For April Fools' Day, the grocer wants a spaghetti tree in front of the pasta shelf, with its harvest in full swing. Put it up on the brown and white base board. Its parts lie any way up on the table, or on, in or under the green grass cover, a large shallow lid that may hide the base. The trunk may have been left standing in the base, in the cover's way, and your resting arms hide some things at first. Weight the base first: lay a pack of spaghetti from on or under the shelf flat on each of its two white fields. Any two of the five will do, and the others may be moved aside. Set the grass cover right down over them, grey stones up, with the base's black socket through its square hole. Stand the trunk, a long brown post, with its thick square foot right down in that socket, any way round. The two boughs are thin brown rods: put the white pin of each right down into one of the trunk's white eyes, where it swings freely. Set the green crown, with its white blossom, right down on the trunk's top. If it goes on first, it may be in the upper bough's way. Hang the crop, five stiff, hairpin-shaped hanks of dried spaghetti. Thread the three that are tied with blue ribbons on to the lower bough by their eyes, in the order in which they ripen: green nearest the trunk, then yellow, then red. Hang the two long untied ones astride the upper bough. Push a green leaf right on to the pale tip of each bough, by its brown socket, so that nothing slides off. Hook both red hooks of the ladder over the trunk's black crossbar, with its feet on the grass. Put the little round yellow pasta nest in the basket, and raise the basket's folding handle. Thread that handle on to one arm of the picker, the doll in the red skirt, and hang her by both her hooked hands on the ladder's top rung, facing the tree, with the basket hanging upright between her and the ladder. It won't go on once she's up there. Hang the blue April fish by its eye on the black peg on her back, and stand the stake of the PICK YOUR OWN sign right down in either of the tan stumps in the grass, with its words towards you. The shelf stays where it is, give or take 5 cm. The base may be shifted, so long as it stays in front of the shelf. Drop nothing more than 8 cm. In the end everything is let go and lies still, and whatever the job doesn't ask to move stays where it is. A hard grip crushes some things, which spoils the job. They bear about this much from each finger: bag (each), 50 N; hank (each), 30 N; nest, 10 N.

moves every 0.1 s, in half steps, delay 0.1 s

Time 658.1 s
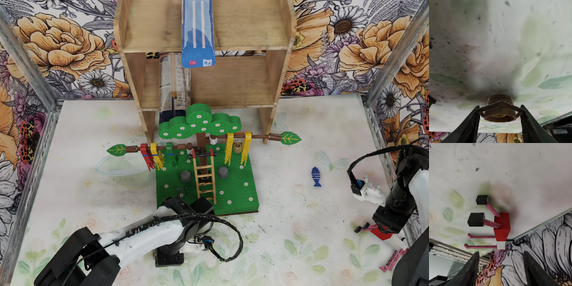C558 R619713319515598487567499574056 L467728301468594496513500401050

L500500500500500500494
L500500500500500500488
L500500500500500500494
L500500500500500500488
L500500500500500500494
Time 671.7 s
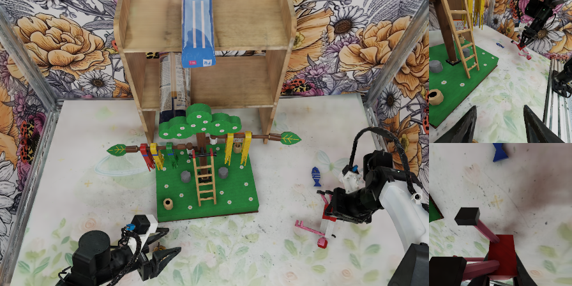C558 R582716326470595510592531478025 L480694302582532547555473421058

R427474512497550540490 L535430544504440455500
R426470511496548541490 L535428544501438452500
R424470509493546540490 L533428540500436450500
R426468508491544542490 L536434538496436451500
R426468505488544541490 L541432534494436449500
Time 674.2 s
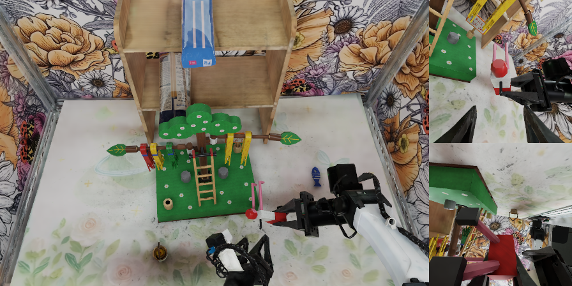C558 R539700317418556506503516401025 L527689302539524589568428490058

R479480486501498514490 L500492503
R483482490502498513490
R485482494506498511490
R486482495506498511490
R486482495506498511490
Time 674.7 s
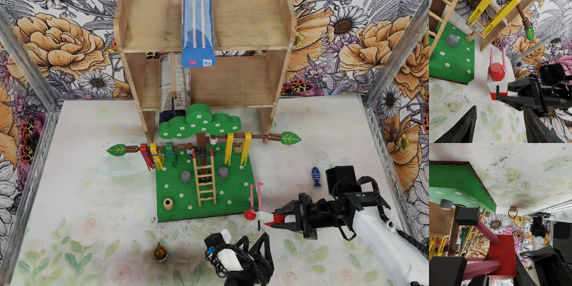C558 R538700315417555505502512401025 L527687303538522590566426490058

R486484495507496510490
R488486497506498508490
R492490499505498506490
R496494501
hold
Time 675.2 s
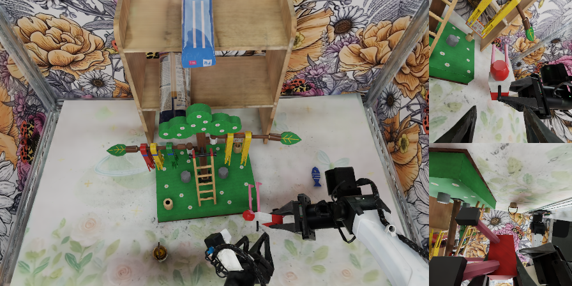C558 R537698315414551506502515401025 L527687303538522590566426490058

hold
L500504497
L500504497
hold
L513502518501504502500
L525502536501508502500
L525502534501508502500
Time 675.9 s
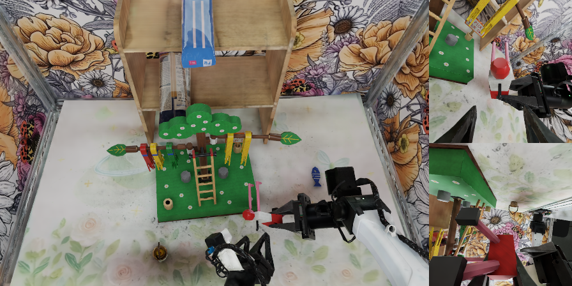C558 R536697315414551506502516401025 L527687303539522589566426489058

L524500539
L528492534503502498500
L526490535
L522494533
L519494528
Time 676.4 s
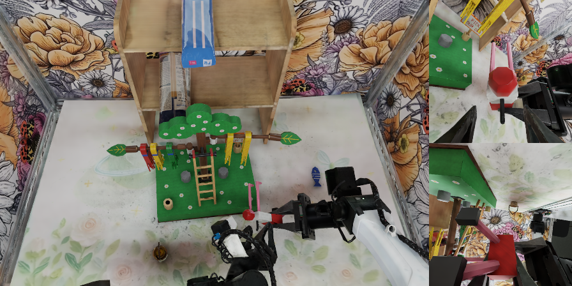C558 R536697315414551506502516401025 L530690310539523589568427489058

L519492526
L517488520
L514490519500498497500
L511492522
L511496524
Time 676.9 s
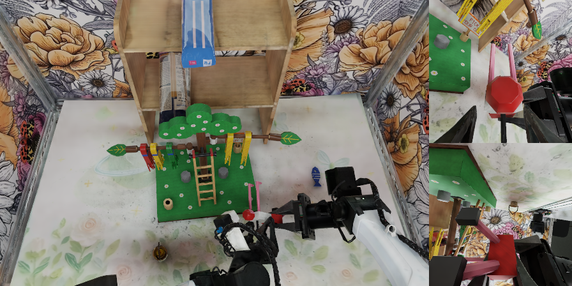C558 R536697315414551506502516401025 L531690314539523589568427489058

L506502521500496500500
L506500515
L509494508
L508490507500498497491
L506492508500498497491
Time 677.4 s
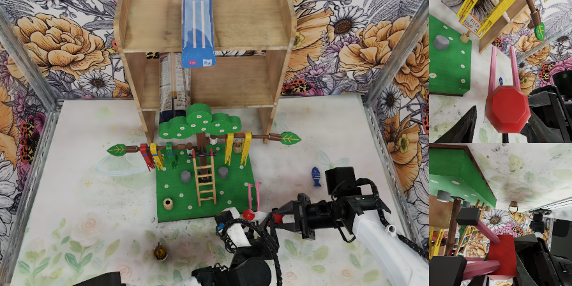C558 R536697315414551506502516401025 L531691316538523590568427490056

L506492508500498497482
L505496506502498499482
L501500504500500500482
L500502503500500500482
L501498502500500500482
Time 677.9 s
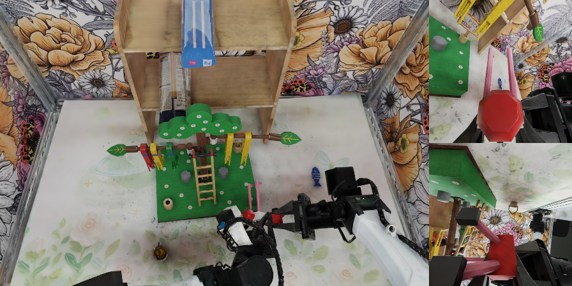C558 R536697315414551506502515401025 L532690316538523590567427490033

L501498502500500500491
L501498502500500500491
L501500502500500500491
hold
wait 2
R500500500500500500520
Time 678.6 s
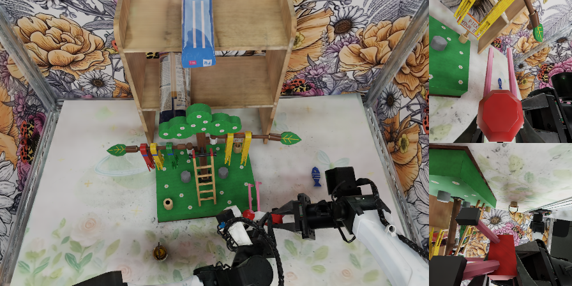C558 R536698315414551506502516401025 L532690317538523590567427490033

R500500500500500500520
R500500500500500500515
L499500496
L499500496
L499500496
R515492484498496501500 L499500496
R529484468494492502500 L499500496
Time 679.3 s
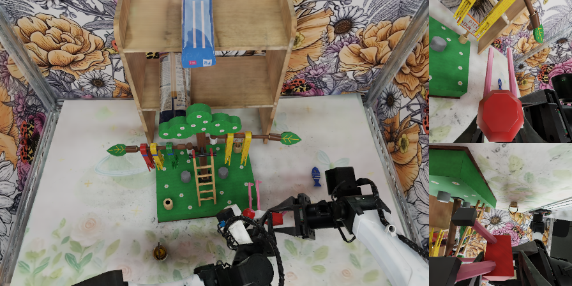C558 R536698315414551506503515401044 L532690317538522590567427490033

R527482470497490502500 L499500496
R531474484500494503500
R527474490 L494500499
R526472495501498504500 L493500500
R525474496 L494500502
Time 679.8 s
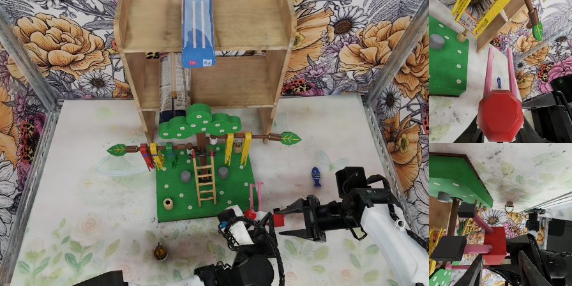C558 R542695312415552503505514401044 L533690317539523589567427489033

R520478497502500503500 L494500502
R519480498 L494498502
R513484498 L494498502
R511484502 L496498501
R512486506502502503500 L497496502
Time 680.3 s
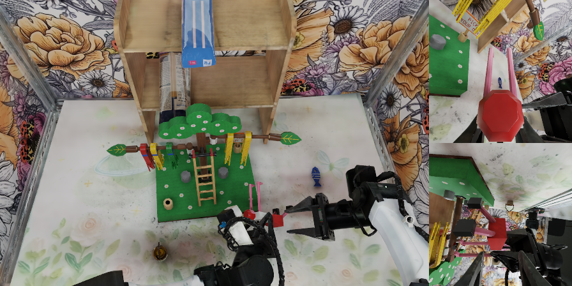C558 R546693313415552504504515401044 L533690317538523589568427490033

R513484510 L498496501
R512486509 L498496501
R508488507 L498496501
R505492504 L500496500
R503492500
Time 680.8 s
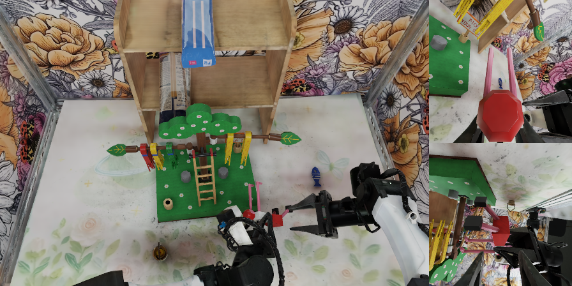C558 R548692314415552505504515401044 L532690317538523590568427490033

R503492500 L500496500
R502490503
R502490503
R501492502
R500496500
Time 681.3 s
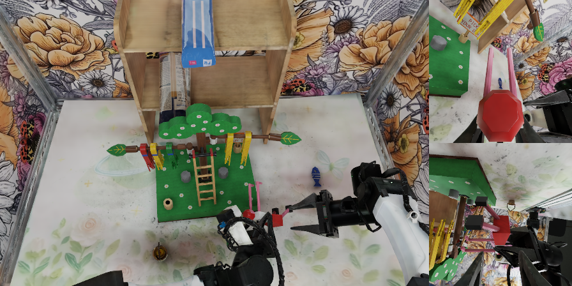C558 R548691314415552505504516401044 L532690317538523590568427490033

hold
hold
hold
hold
hold
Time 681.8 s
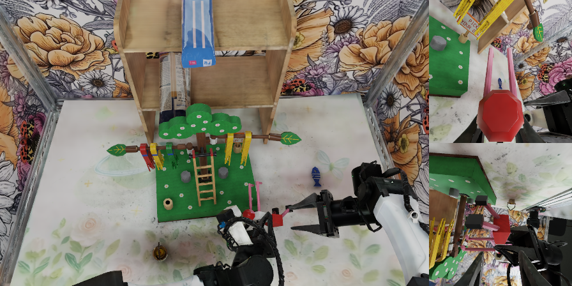C558 R548691314414551505503516401044 L532690317538523590568427490033

hold
L495500494503508508490
L488500487505514514490
R495502506513498500524 L483500480507520520490
R488502511526494501524 L490496477508526521490
R482504516536490501513 L484498475507528522490
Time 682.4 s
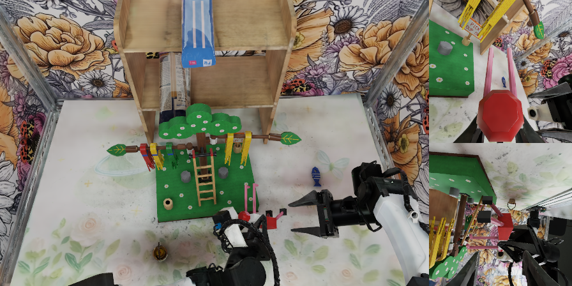C558 R548691315414550506503517402062 L529690315539524589573433486033

R479504518543488500500 L474504472505528524490
R467504512550482500500 L464510469504526525490
R460506507556480501500 L462514469503526528490
R457508502560478500500 L463516468504526529490
R458508504562478499500 L462518469504526529490
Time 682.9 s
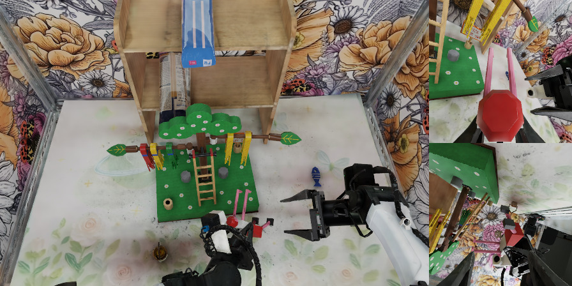C558 R543693316413548509511537408068 L520690310547526584579444474033

R457506510563478498500 L462518469504528529490
R458506511563478498500 L462518469503528528490
R458506511564478499500 L452510466510532530490
R460506513566478498500 L444502462515536534490
R471502514554484499500 L462504469512530529490
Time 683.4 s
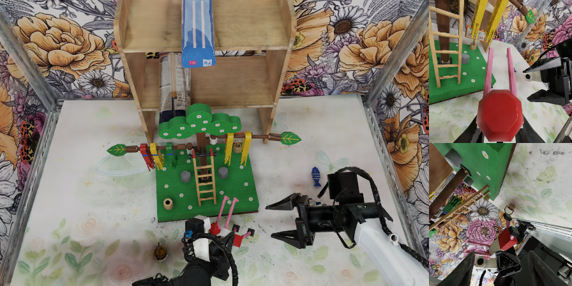C558 R535696314411545509524561425068 L508689305553529580582458461033

R469500516556484498500 L472492473518532527490
R468500514559484498500 L478490477522534529490
R459504508563480498500 L473486480530536530490
R458506511566480498500 L478470484536538528490
R459504516570482497500 L489468488539540528490
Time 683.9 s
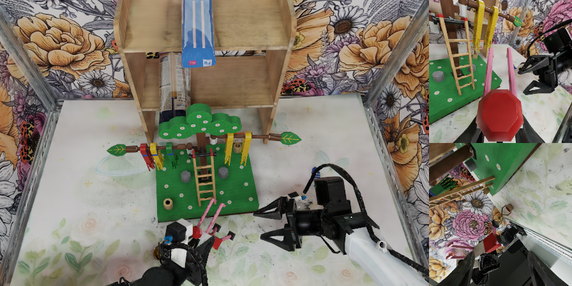C558 R528699312409542508531578446068 L498683303561524576579475444033

R460504517572482499500 L494470492540542530490
R460504517570484500500 L498474491539542528490
R464502519564486499500 L505478486536540525490
R468504521557490500500 L511482482531538522490
R480500523544496499500 L518494481520532517490
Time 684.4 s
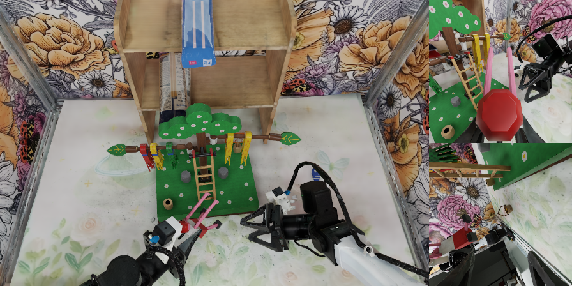C558 R520701311408539506536590476068 L491674305568515571572501431033

R484500522540498500500 L517494482517528512490
R487498520537498500500 L516492485514524509490
R485500516534498499500 L510486487515522506490
R484502515533498498500 L510482490515520506490
R482502513533498498500 L510482490514520505490
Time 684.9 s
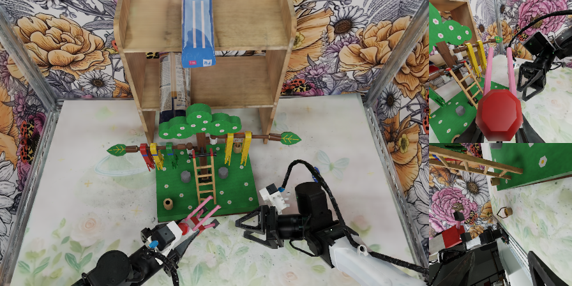C558 R518702311407537507536593490068 L490673304574513566565514425033

R484502515534498499500 L510480490514520505490
R488500514529500498500 L512480489511518502490
R492498516524502499500 L514480489508516501490
R495496516520504500500 L517482490504514499490
R495496516518504501500 L516484491503512498490
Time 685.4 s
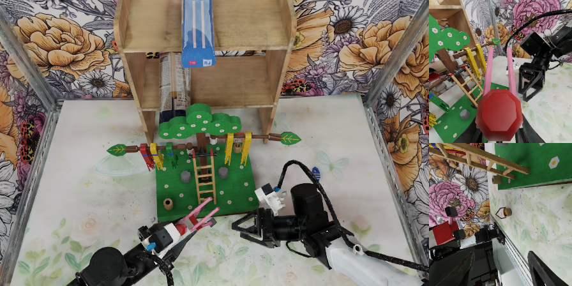C558 R516702311407537506537593499068 L489672304576513564561521423033

R496496515517504500500 L515482494502512496490
R496498515517504500500 L515480494502510496490
R497496512514504499500 L514482495502508496490
R497494510510504500500 L510482497504506495490
R498494507507502500500 L506488498
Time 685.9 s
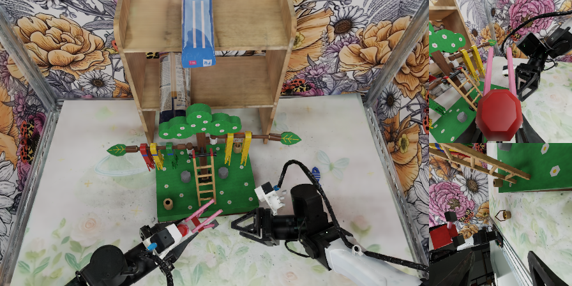C558 R515703312407537509537593503068 L491671303579513561557521421033

R499494506 L504490499
R500496503 L502492499
R500496500 L500494500
R500496500 L498496501
R500496500
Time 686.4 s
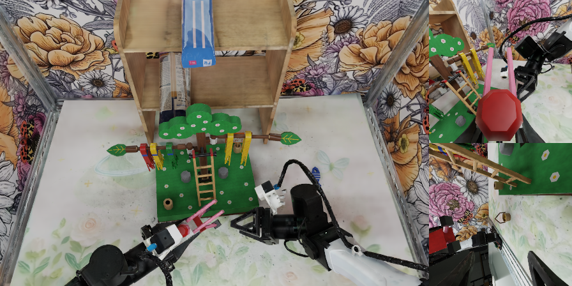C558 R515703313408537511537593505068 L491670303580511559556521420033

R500496500
R500496500
R500496500
R500496500
R500496500
hold
R488502497513492500500 L490484503512506506490
R472510493527486500500 L480468507526514511490
R461516492540480500500 L472452509539520516490
R458524494546480501500 L474450502544526519490
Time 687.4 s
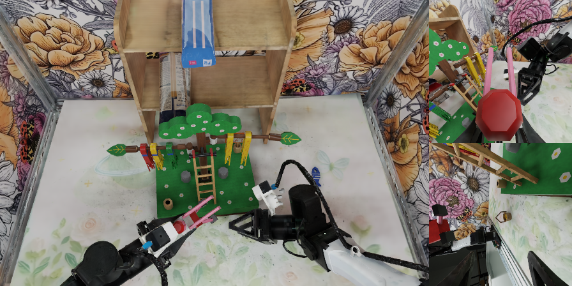C558 R513702312407536509536592513068 L488667306580507560556527422033

R462528499547480500500 L480456493545532524490
R463528498550480500500 L483462490545534526490
R462526499552480499500 L481464494542532526490
R462526499553480500500 L480472500538530527490
R460526500553480500500 L480478503532526523490
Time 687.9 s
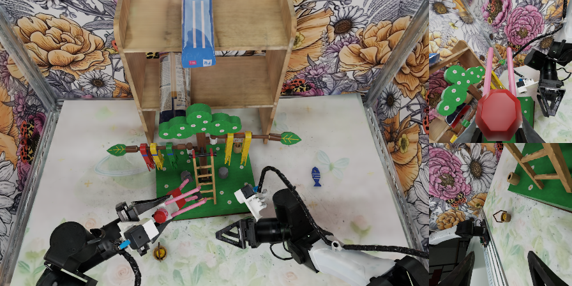C558 R505706310406534504532584543068 L480654310585499553544556430033

R460526500553480500500 L481482504527522522490
R458522501556480501500 L485486506518516517490
R456518505556480501500 L484486512511510512490
R456516508557480502500 L492500506503506508490
R456516508555482504500 L498512504496504505490
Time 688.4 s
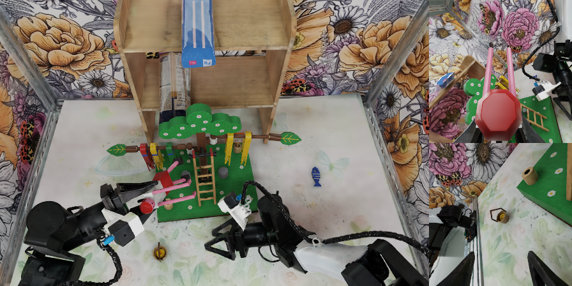C558 R497710307406534499524567570068 L475647313588497547534573440033

R456520505554480502500 L502518499494504505490
R456520505554480502500 L503518500491504504490
R456520505554480502500 L501518502490502503490
R458522504554480502500 L500518503490502503490
R457524502553480500500 L500518503490502503490
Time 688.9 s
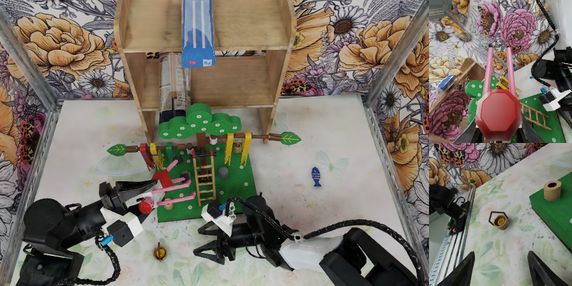C558 R489714306406534496511542590068 L475647313589498546532574441033

R457526502553480500500 L500514503491500502490
R458526501547482500500 L500508500
R464526502542484499500
R472524503532488499500
R477522502526490498500
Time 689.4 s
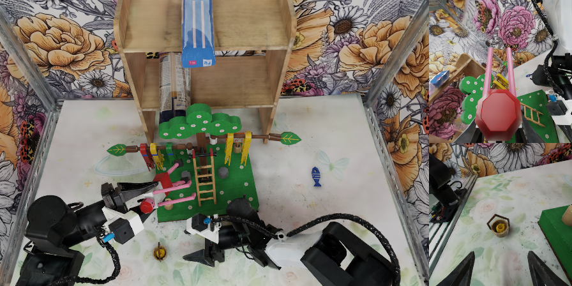C558 R481716305407535492497515599068 L475649313589501545531571437033

R481524502520492497500 L500496500
R482524499516492498500 L500496500
R484526499512494496500 L500496500
R486524498508496497500 L500496500
R485522496505496496500 L500496500
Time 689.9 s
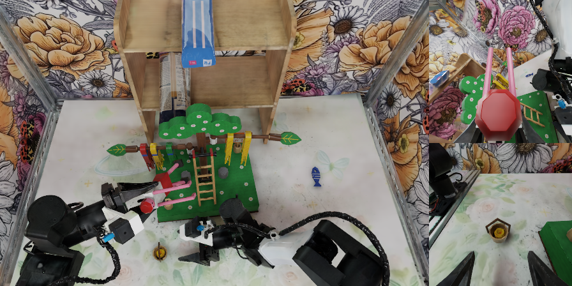C558 R478717305407535491491501600068 L475649313589501545531571437033

R486520495 L500496500
R492520499
R496522501
R498522501
R498522501495502496500
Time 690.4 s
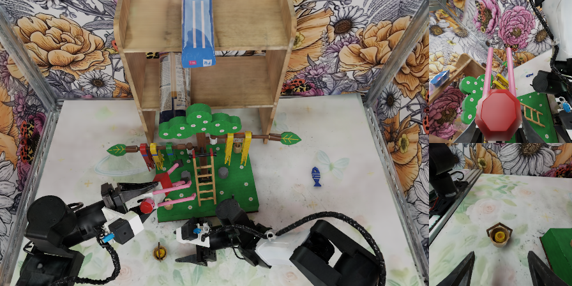C558 R476717304407535490488497599068 L475649313589501545531571437033

R498522501495502496500
R498518501
R498508501
hold
R498496501
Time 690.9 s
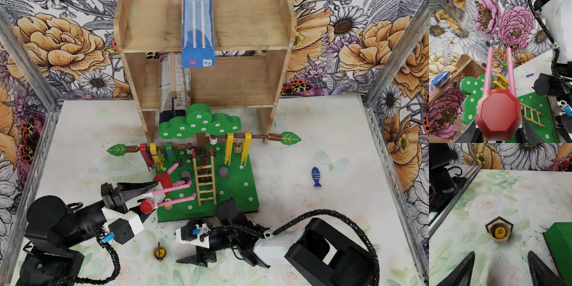C558 R476721304408537490489499599068 L475649313589501545531572437033

R498496501
hold
hold
hold
hold
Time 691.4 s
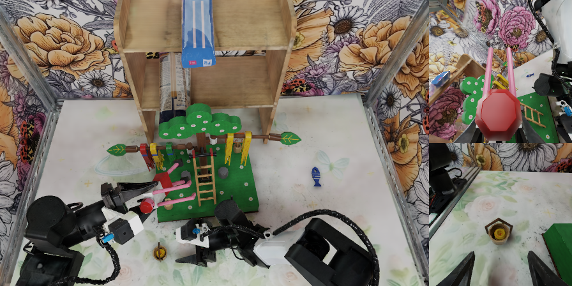C558 R476720304407536490489500599068 L475649313589501545531572437033

hold
R484512499499504496500
R468522501499508488500
R455524496500506490500
R459520496500504493500
R471520494498504494500
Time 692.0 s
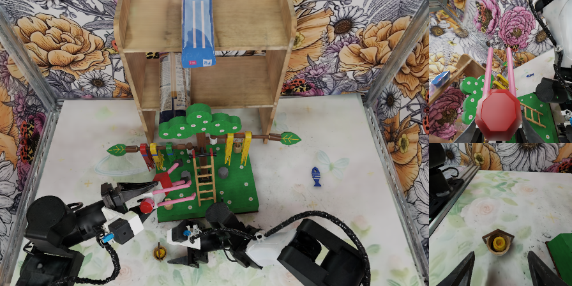C558 R470721303408538491490498599068 L475649313589501545531572437033

R479518498498504494500
R482514499
R483510500
R491510502
R492512499499500498500
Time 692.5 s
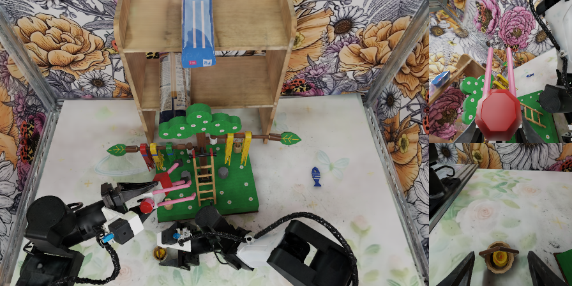C558 R465723303408539492490498600068 L475649313589501545531572437033

R492514496
R490514493499498498500
R490508493
R493502498
hold
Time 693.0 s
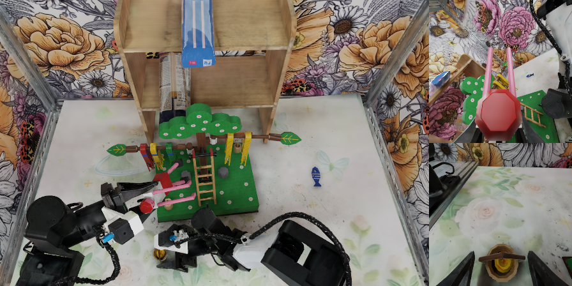C558 R463725302409540490489500599068 L475649313589501545531572437033

R500500503500500500494
R500500503500500500494
R500500500500500500488
R500502500499500498488
R501502502499500498492
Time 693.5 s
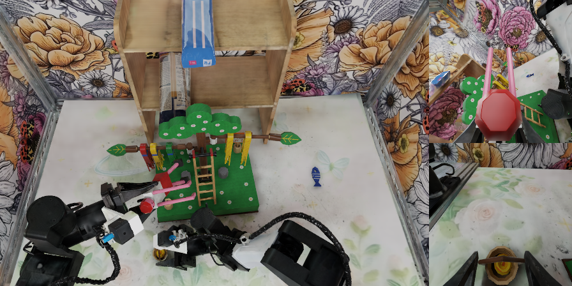C558 R463725302409539490489499599056 L475649313589501545531572437033

hold
R502504499
R503504498
R503504498
R503504498499500498494
R503504498499500498494
R502502499499500498488
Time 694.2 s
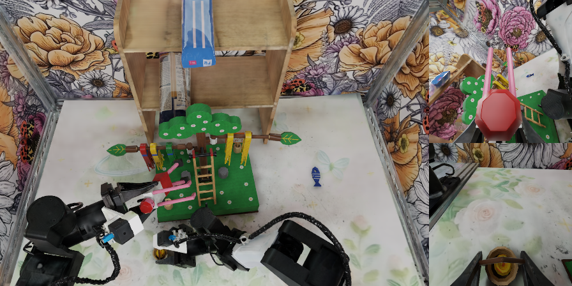C558 R462725302409539490489499599048 L475649313589501545531572437033

R502504499500500497488
R502504499500500497488
R502504499499500498494
R503504500500500500494
R502502499500500500494
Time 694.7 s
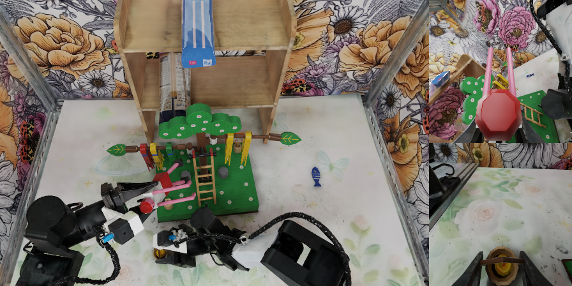C558 R462725302409539490489499599047 L475649313589501545531572437033

R502502499500500500504
hold
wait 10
R514494495497498492500
R527484490493498488500
R538470491490502483500
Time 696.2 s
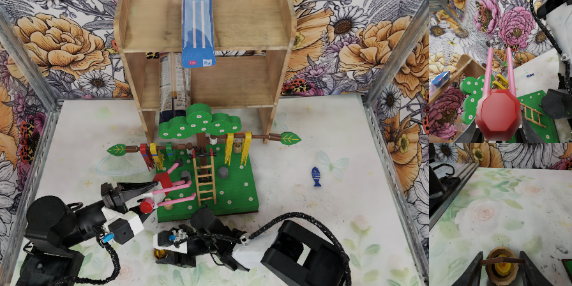C558 R463725302409540490489500599047 L475649313589501545531572437033

R545456494490506480500
R544430495492508483500
R541408494496508488500
R534410492500506493500
R531410492501506494500
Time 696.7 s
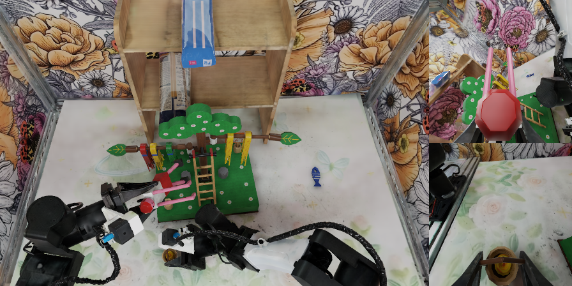C558 R470717299413549490492507599047 L475649313589501545531572437033

R532414489501508494500
R532406489502508496500
R521420492503506500500
R518414494503506500500
R518408494503506500500
